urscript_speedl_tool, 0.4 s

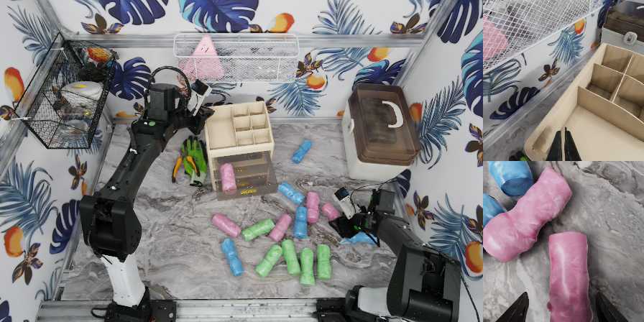R 339 906 373, -31 84 45, 85 4 52, 63. L -93 648 617, 64 44 63, 69 4 -72, 5. Camera 944, 1 83 56, 100 -1 0

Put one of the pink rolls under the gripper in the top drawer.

speedl(in_tool([-0.021, 0.000, 0.038, 0.00, -0.01, 0.01]), a=5) # right
rq_move(82) # right
speedl(in_tool([0.000, 0.002, -0.001, -0.01, 0.01, 0.00]), a=5) # left
rq_move(240) # left
